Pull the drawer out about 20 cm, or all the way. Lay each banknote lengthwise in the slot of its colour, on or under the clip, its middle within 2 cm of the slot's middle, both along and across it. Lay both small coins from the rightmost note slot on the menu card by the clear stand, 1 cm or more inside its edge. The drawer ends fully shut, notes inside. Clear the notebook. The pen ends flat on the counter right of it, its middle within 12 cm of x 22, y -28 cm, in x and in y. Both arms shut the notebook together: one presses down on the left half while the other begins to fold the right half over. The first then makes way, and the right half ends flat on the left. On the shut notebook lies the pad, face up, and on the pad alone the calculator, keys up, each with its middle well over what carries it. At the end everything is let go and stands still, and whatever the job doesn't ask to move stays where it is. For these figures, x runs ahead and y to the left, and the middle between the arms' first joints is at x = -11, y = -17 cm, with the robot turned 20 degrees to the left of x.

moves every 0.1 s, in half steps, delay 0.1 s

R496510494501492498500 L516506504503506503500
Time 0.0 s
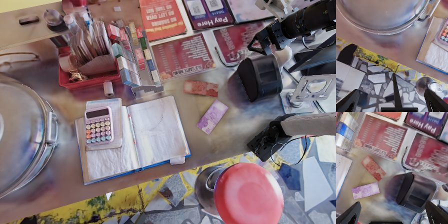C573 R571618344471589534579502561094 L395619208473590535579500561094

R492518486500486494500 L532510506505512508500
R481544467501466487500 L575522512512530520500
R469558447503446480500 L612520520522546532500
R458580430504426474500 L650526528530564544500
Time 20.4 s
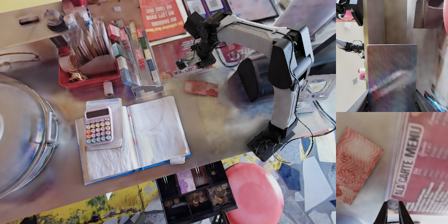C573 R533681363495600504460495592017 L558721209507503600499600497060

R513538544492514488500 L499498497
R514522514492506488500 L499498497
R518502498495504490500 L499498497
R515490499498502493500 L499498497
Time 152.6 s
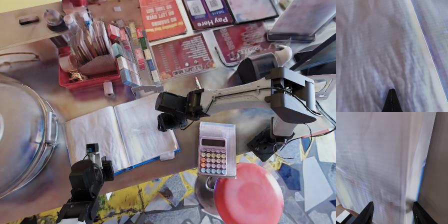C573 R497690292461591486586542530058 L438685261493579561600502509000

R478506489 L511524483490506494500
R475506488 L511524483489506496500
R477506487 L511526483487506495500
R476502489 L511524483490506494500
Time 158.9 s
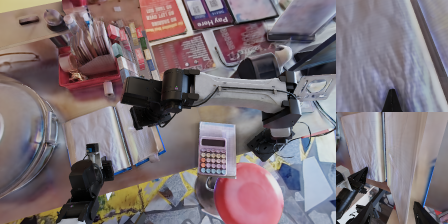C573 R481647286462592488586540531060 L438685261493579561600502509000

R507550503501500486500 L511524483489506496500
R507550503501500486500 L511524483489506496500
R507550503501500486500 L511524483487506495500
R507548503501500487500 L511524483487506495500
R506548502501500487500 L511524483489506496500
R506548502501500487500 L511524483489506496500
R506546502501500487500 L512524481487506495500
R506546502501500487500 L511524483487506495500
R504546501501500487500 L511524483489506496500
R504546501501500487500 L511524483489506496500
R504546501501500487500 L511524483487506495500
R504544501500500489500 L511524483489506496500
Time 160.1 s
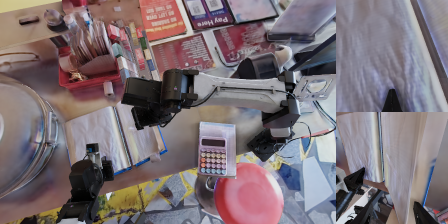C573 R482649286464592489587538531060 L438685261493579561600502509000

R501542503500500489500 L511524483489506496500
R502542501500500489500 L512524481487506495500
R502542501500500489500 L512526481487506495500
R502542501499500491500 L511524483489506496500
R502542501499500491500 L511524483487506495500
R502542501499500491500 L511524483487506495500
R500540500501500492500 L511524483489506496500
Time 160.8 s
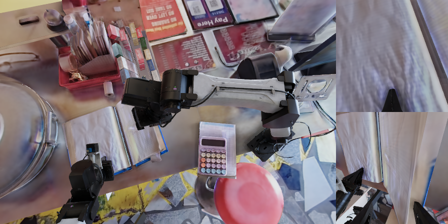C573 R482649286465593489587537531060 L438685261493579561600502509000

R498538499501500492500 L511524483489506496500
R498538499501500492500 L512524481487506495500
R497538501501500492500 L511524483489506496500
R497538501501500492500 L511524483489506496500
R497538501501500492500 L511524483487506495500
R498536499501500492500 L512524481487506495500
R498536499500500494500 L511524483489506496500
R497536501500500494500 L512520481489506496500
R497536501500500494500 L512516481487506495500
R497536501500500494500 L519484473491506496514
R498536499500500494500 L526450467492508499506
R497536501500500494500 L569428449503516514527
R499534502501500492500 L600408447523520530521
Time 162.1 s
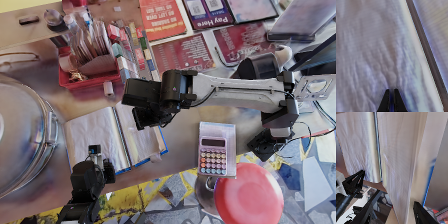C573 R482650286465593488588537531060 L442685257496582556600501505012

R500528504503500493500 L620388461545524543540
R506512507 L616372478560520549527
R509494510 L602372503569512550535
R509486510 L600374519574508548522
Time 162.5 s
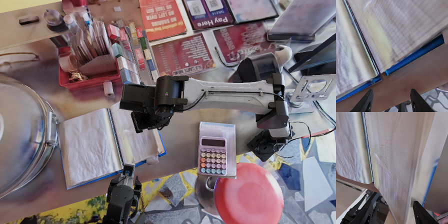C573 R481656285468594487589534531060 L467678244497577563596520480060

R509484510 L600386547574504542517
R510486508 L603396568574502537506
R508486507 L579406590566498528506
R508486507 L563394608564498516500
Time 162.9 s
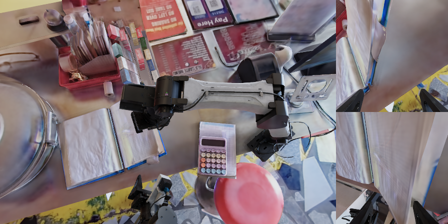C573 R481656285468594487589534531060 L486676243490562578583549472082

R509486505 L527386624556494500500
R509486505 L499388630546492492500
R509486505 L479398631539490489500
R509488504 L478408629533494487500
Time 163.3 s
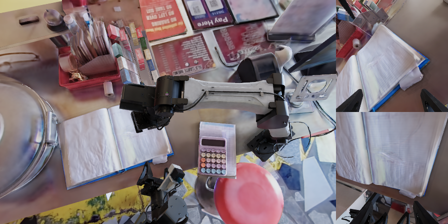C573 R481656285468594488588534531060 L489673256487550585577559477084

R510492502 L495416595528498487485
R508498501 L504418566528500487485
R506504500 L509416542528500487476
R502506501 L509416538528500487484
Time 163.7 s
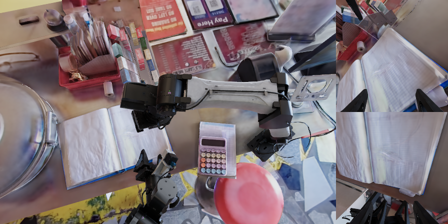C573 R482654285467594488588535532060 L485672265485549586578559479066

R500506500 L507418537527498487491
R500504500 L506418534527496487500
R498504499 L506418534528496489500
R498504499 L506418534528494489500
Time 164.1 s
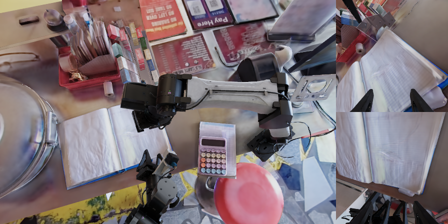C573 R482654285468594488589534532060 L486672265487549586577559478054

R498504499 L505420532526494489500
R498504499 L503430527523494490500
R498504499 L496450516516496493500
R500504500 L495474509510496497500
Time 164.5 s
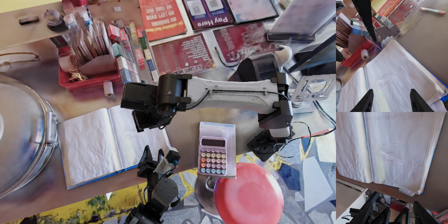C573 R482654285468594488588534532060 L488664269488542590580558484054

R500506500 L495492502
R500506500
R500506500 L501506498
R500506500 L501506498
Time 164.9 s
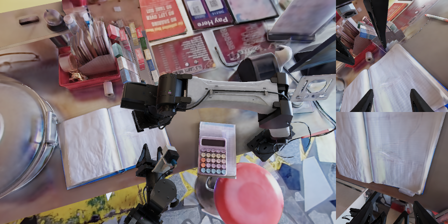C573 R482654285468594488588534532060 L487661270487538591581557487054

R500506500 L501506498
R500504500 L501506498
R500504500 L501506498
R500506500 L501506498
R500504500 L501506498
R500504500 L501506498
R500504500 L501506498
R505512504 L503506493
R509522510 L505506487
R526544523497500501500 L511510459
R535550537497502507500 L518512432
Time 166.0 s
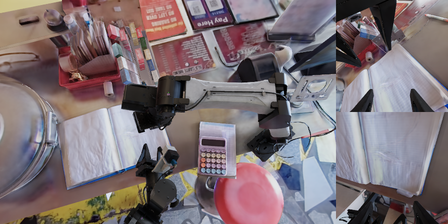C573 R483658286471595488589532532060 L487661269487538591581558487054

R540554552497502514500 L524522415496502509500
R530548556498502523500 L521528418498504516500
R506548541500498528500 L512544436497504531506
R488554525500496528500 L505556448496506543506
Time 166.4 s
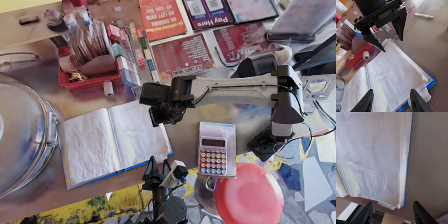C573 R495674294475596488592528528060 L493664258490539592577562483055

R467556507499496525500 L507558464497510552507
R458556499500496523500 L507568471496512561500
R455550493498496521500 L503566475495512556505
R464556493497496514500 L502554479498510551500
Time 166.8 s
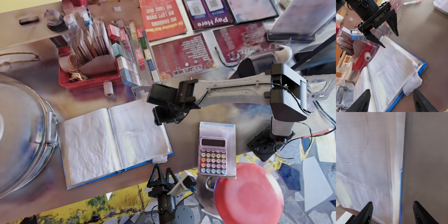C573 R494684297467594489589535528060 L496672252487538592559577477063

R474542490497496507500 L497534486500506534500
R476522489498498506500 L495522490500504523500
R473508485498498506500 L493516491499500514500
R468502483498498506500 L493518491498500510500
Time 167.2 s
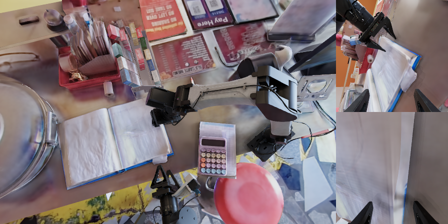C573 R491690297465593489588537529060 L497675251485536592545585474065

R462500481 L493520491499500508500
R460500482 L493520491497500507500
R464502482 L494522489497498507500
R464500482 L493520491495498507500
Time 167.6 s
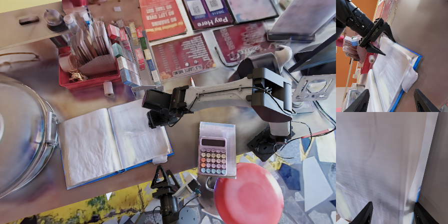C573 R488691296465593489588537530060 L497675251485535593543586475065

R464500482 L494514493
R463500484497498507500 L495508496
R466498483496498509500 L495506496
R466498483496498511500 L496504499
